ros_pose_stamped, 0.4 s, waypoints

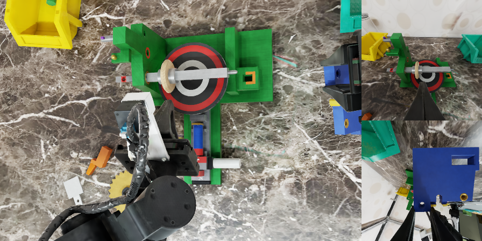R 396 -207 145, 15 61 -78, -96 -9 -25, 28. L 353 17 136, 88 2 -47, 2 -100 0, 0. Camera 299 -189 692, 7 32 -95, 3 -95 -32
right_pose: {position: {x: 0.3956, y: -0.2065, z: 0.1454}, orientation: {x: -0.722, y: 0.607, z: 0.148, w: 0.298}}
right_gripper: {position: 0.0276}
left_pose: {position: {x: 0.3526, y: 0.0165, z: 0.1355}, orientation: {x: -0.857, y: -0.008, z: -0.515, w: 0.007}}
left_gripper: {position: 0.0000}

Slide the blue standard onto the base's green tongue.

right_pose: {position: {x: 0.3796, y: -0.2005, z: 0.1479}, orientation: {x: -0.605, y: 0.649, z: 0.287, w: 0.361}}
right_gripper: {position: 0.0000}
left_pose: {position: {x: 0.3527, y: 0.0166, z: 0.1358}, orientation: {x: -0.857, y: -0.008, z: -0.515, w: 0.007}}
